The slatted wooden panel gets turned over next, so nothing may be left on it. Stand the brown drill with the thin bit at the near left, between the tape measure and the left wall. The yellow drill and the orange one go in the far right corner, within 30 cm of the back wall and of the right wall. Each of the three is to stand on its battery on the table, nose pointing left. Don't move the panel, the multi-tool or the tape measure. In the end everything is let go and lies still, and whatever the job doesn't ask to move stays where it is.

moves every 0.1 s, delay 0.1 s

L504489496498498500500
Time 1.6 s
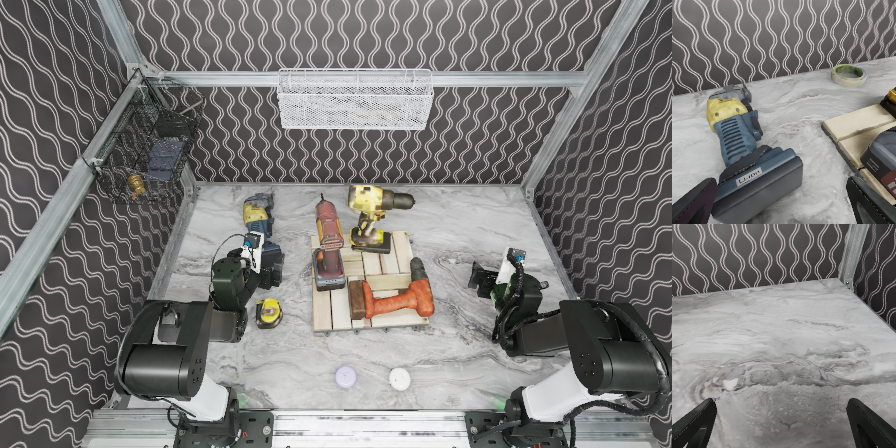C551 R605697374513534593598506484090 L457689379523530593597505474090

L507479492496497500500
L513459486493494499500
L516445484490491499500
L516442481485488499500
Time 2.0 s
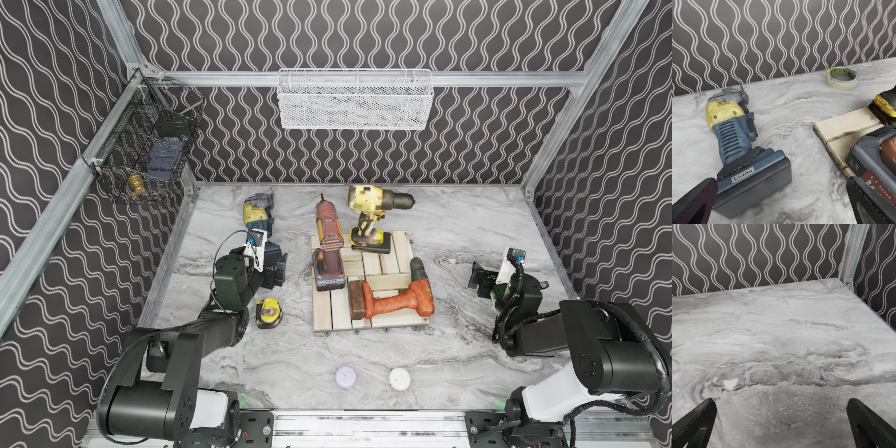C551 R605697374513534593598506484090 L461680376522532592597504475090

L512451476480486500500
L508464472475484501500
L506469469474483502500
L512469470474481503500
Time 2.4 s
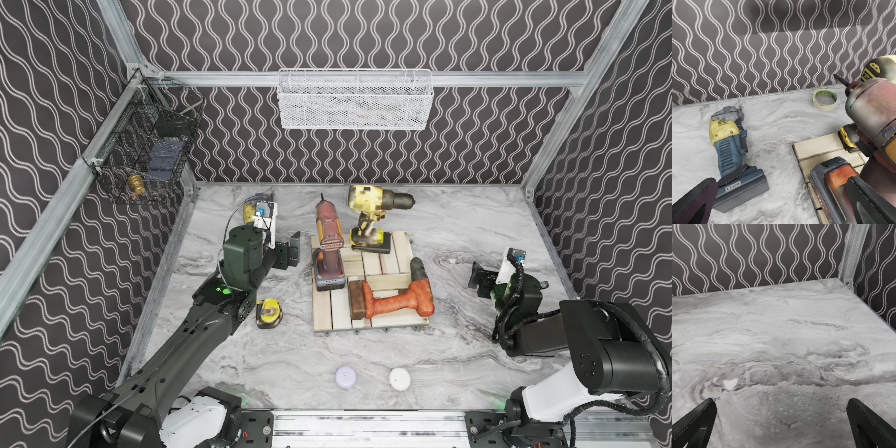C551 R605697374513534593598506484090 L471657371518539590598499481090

L517467471474480503500
L520480478475480504500
L517493482477480505500
L514500484479481505500
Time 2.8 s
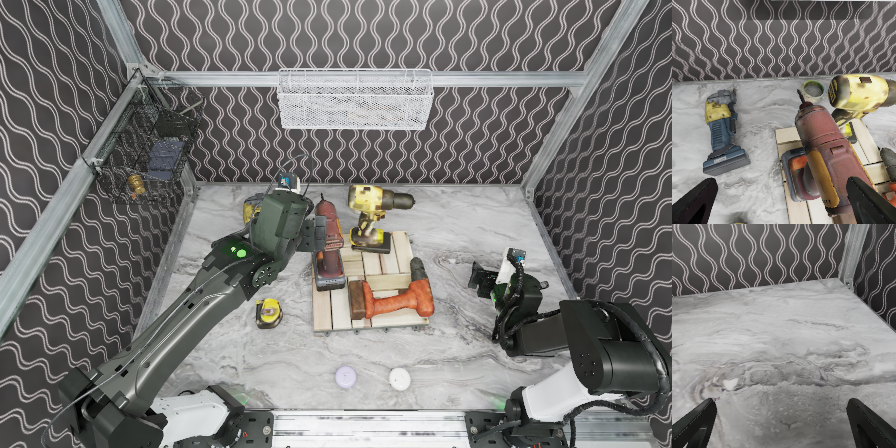C551 R605697374513534593598506484090 L484641366510557582600496491090

L516502487482482505500
L516501490486484504500
L513502492489485504500
L509503492490487504500
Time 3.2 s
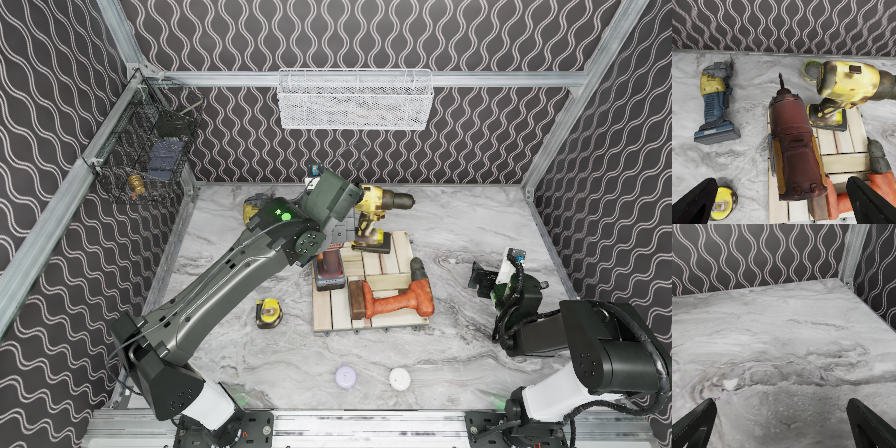C551 R605697374513534593598506484090 L496641365500570572600497503090

L502501493493490504500
L500500494495491504500
L498500495496493504500
L500499497497494504500
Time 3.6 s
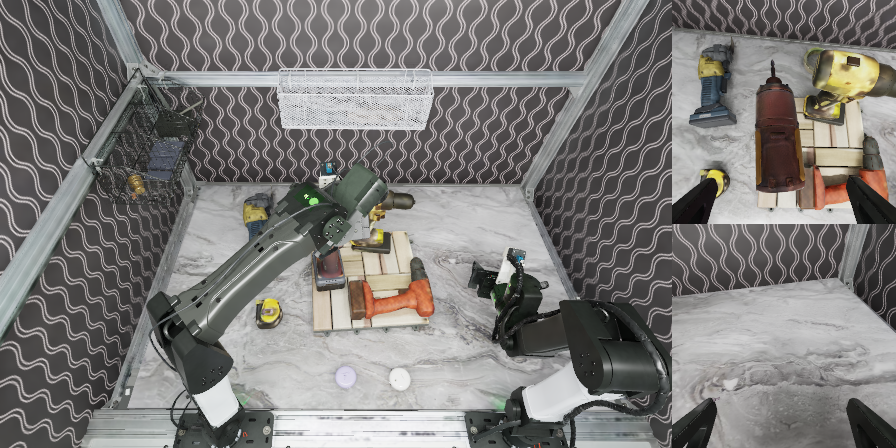C551 R605697374513534593598506484090 L501641364495575566599497511090

L500500497497495505500
L500500497497495505500
L500499497497495505500
L499499497497495505500
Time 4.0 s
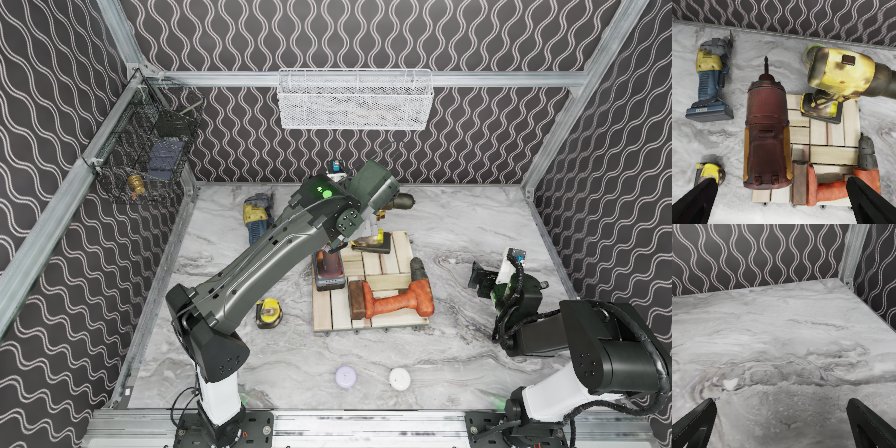C551 R605697374513534593598506484090 L504641364493577564599497514090

L497500497498496505500
L494500496499497505500
L492500496499497505500
L492499497500497504500
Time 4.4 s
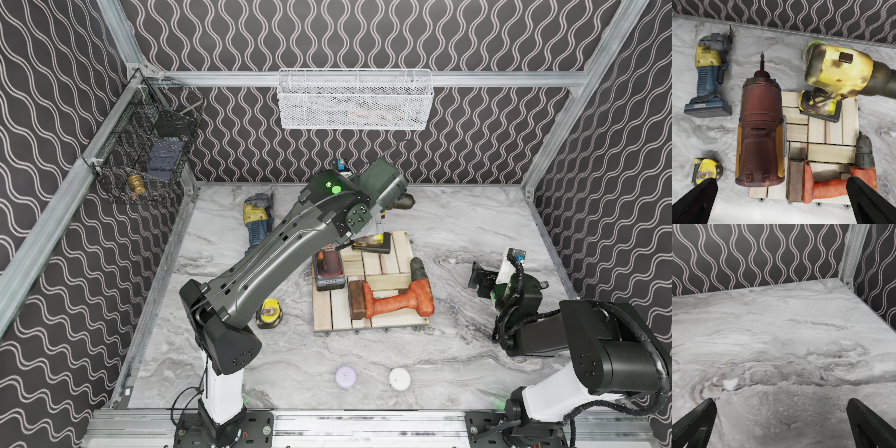C551 R605697374513534593598506484090 L506642364492578562599498516090

L493499498500498504500
L493499498500498504500
L493499498500498505500
L494499499500498504500
